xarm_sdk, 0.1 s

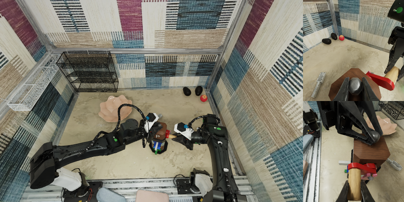R 181 -190 225, 25 84 -48, 96 -27 3, 18. L 236 -113 251, 47 -84 -26, -87 -49 0, 20. Camera -132 -73 893, 64 -1 -77, -3 -100 -1
right.set_servo_cartesian([181.4, -190.0, 225.0, 176.3, -61.1, 77.5])
right.set_gripper_position(170)
left.set_servo_cartesian([235.8, -112.8, 250.8, 179.1, -74.8, -59.8])
left.set_gripper_position(182)

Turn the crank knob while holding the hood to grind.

right.set_servo_cartesian([196.1, -194.6, 236.7, 181.0, -60.1, 73.3])
right.set_gripper_position(114)
left.set_servo_cartesian([237.0, -111.8, 244.8, 180.6, -73.7, -61.0])
left.set_gripper_position(65)
